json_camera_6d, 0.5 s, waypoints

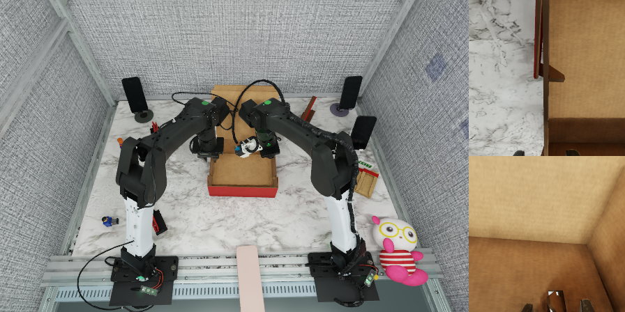R 129 -11 919, 22 42 88, -16 -87 46, 28. L -85 12 894, 1 56 83, 100 3 -2, 26. Camera 856, 0 -55 -84
{"right": {"position": [0.129, -0.011, 0.919], "rotation": [-0.963, 0.238, 0.127, -0.155, -0.874, 0.461], "gripper": 0.028}, "left": {"position": [-0.085, 0.012, 0.894], "rotation": [0.034, -0.828, 0.560, 0.999, 0.025, -0.024], "gripper": 0.026}}

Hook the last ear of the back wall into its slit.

{"right": {"position": [0.136, -0.005, 0.939], "rotation": [-0.967, 0.221, 0.130, -0.140, -0.880, 0.454], "gripper": 0.026}, "left": {"position": [-0.085, 0.021, 0.908], "rotation": [0.037, -0.828, 0.559, 0.999, 0.030, -0.023], "gripper": 0.026}}
